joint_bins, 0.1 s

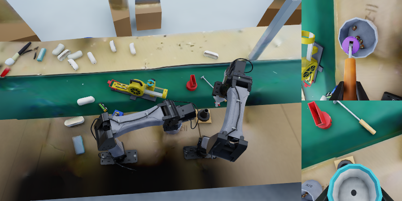R joints -22 69 79 -77 0 -2, 236 -321 233, 35 -14 -93, -35 -94 1, 56. L joints -75 88 83 -76 -19 12, 132 -44 178, 35 -5 -94, -93 -8 -35, 18. Camera -193 49 982, 48 -1 -88, -6 -100 -2

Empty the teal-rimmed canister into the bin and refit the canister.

128 128 128 128 128 128 40 132 139 143 122 131 127 0
